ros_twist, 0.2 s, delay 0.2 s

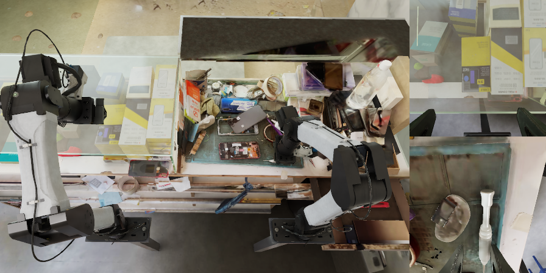R 257 -260 24, 1 1 -100, -100 7 -1, 32. L 268 354 299, 46 -1 -89, 0 -100 1, 92. Camera -118 25 887, 47 0 -88, 1 -100 1

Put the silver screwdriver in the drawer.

right_twist: {linear: {x: 0.001, y: 0.001, z: 0.003}, angular: {x: 0.00, y: 0.00, z: 0.00}}
right_gripper: {position: 0.033}
left_twist: {linear: {x: 0.000, y: 0.000, z: 0.000}, angular: {x: 0.00, y: 0.00, z: 0.00}}
left_gripper: {position: 0.092}
